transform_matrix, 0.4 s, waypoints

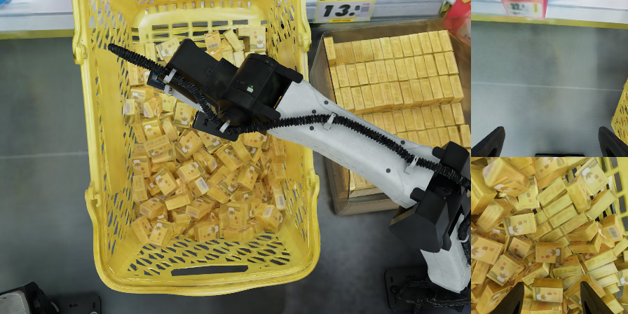R 308 16 184, 41 11 -91, 86 -39 34, 57. L 275 395 294, 45 0 -89, 2 -100 0, 94. Camera -19 18 985, 28 -2 -96, -8 -100 0
right matrix: 0.319 0.856 0.408 0.308 0.912 -0.393 0.113 0.016 0.257 0.336 -0.906 0.184; gripper: 0.057
left matrix: 0.893 0.016 0.449 0.275 0.016 -1.000 0.003 0.395 0.449 0.004 -0.894 0.294; gripper: 0.094

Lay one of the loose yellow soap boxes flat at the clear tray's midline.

right matrix: 0.187 0.891 0.413 0.322 0.966 -0.243 0.086 0.025 0.177 0.383 -0.907 0.174; gripper: 0.056
